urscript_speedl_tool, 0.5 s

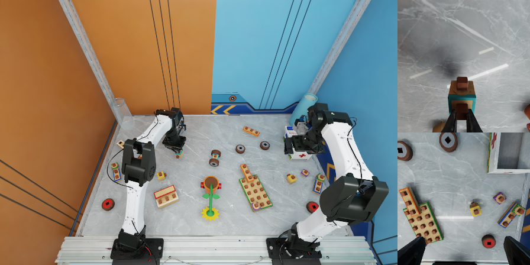R 412 664 456, 0 98 19, 100 0 1, 94. L -114 794 555, 12 99 -2, 93 -12 -34, 12. Camera 871, -1 76 65, 100 1 0

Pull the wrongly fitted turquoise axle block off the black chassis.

speedl(in_tool([0.000, 0.000, 0.000, 0.00, 0.00, 0.00]), a=5) # right
rq_move(0) # right
speedl(in_tool([0.026, 0.057, -0.035, -0.67, -0.04, -0.95]), a=5) # left
rq_move(255) # left
